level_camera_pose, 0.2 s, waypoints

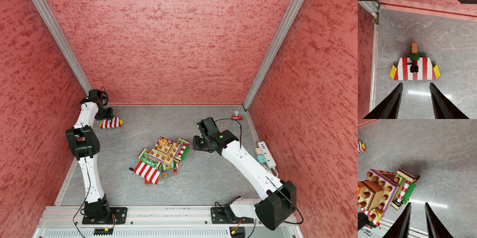R 103 703 407, -25 87 43, 97 25 6, 27. L -457 806 668, -5 93 37, 99 1 13, 53. Camera 893, 1 77 63, 100 -1 0
R526676352475587543597525506027 L386702417495593537599501513053

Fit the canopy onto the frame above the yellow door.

R526676352474587542596526506028 L385701419495592539599499514054
